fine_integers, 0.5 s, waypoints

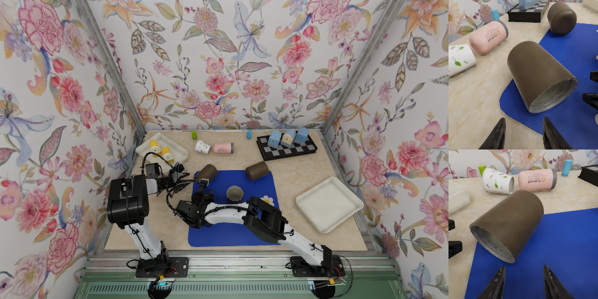R 317 145 45, 93 -13 -35, -15 -99 -2, 39. L 378 235 54, 46 -80 -39, -88 -48 -6, 39. Camera -130 53 883, 64 1 -77, 0 -100 -1
31689,14478,4511,25193,-2091,17471,3878,37821,23537,5433,19190,-11954,13224,3913

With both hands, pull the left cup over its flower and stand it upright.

34416,15126,2873,25231,-2227,17358,3932,39477,20657,3570,18711,-11970,12926,3927
